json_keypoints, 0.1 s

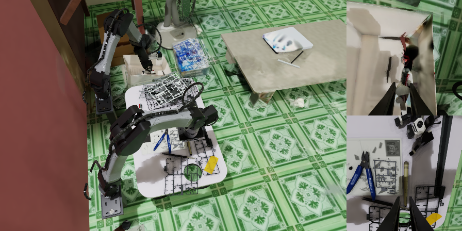R 368 -113 319, 1 17 -99, 100 -7 0, 20. L 285 530 115, 26 -11 -96, 13 -98 15, 28. Camera 199 -537 1223, 12 52 -85, 98 -22 0
{"right": {"points": [366.9, -132.5, 437.7, 348.2, -111.4, 319.4, 387.9, -114.0, 319.3]}, "left": {"points": [253.3, 543.6, 230.3, 288.1, 506.5, 119.0, 281.9, 554.1, 111.8]}}

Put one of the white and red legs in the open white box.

{"right": {"points": [369.0, -132.9, 428.0, 353.2, -111.4, 309.4, 392.2, -114.0, 310.2]}, "left": {"points": [253.8, 543.2, 213.6, 288.5, 507.9, 102.1, 282.9, 551.1, 95.4]}}
